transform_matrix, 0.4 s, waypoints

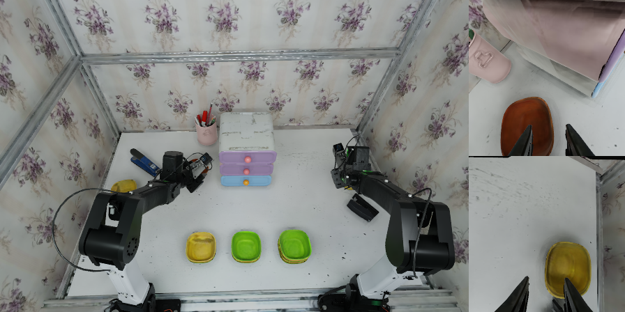R 420 -371 96, 63 -21 -75, 10 -94 34, 40. L 447 159 92, 67 -45 -59, -71 -62 -33, 35. Camera -129 51 877, 64 -2 -77, -3 -100 0
right matrix: 0.773 0.100 0.626 0.420 0.287 -0.936 -0.205 -0.371 0.566 0.338 -0.752 0.096; gripper: 0.040
left matrix: 0.213 -0.710 0.672 0.447 -0.642 -0.620 -0.452 0.159 0.737 -0.335 -0.587 0.092; gripper: 0.035

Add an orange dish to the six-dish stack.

right matrix: 0.774 0.099 0.626 0.420 0.285 -0.936 -0.205 -0.370 0.566 0.337 -0.753 0.096
left matrix: 0.222 -0.705 0.673 0.454 -0.644 -0.625 -0.442 0.168 0.732 -0.336 -0.593 0.046; gripper: 0.037
